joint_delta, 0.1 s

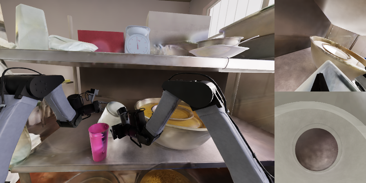R joints 44 123 58 52 3 0, 398 74 76, 72 64 -26, 66 -75 0, 86. L joints -4 122 59 80 58 -36, 470 138 187, 45 -88 13, -84 -38 38, 0. Camera -140 -6 391, 98 -5 -19, -5 -100 3

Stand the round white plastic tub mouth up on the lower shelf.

R513476439587524502499 L455425436444514551500
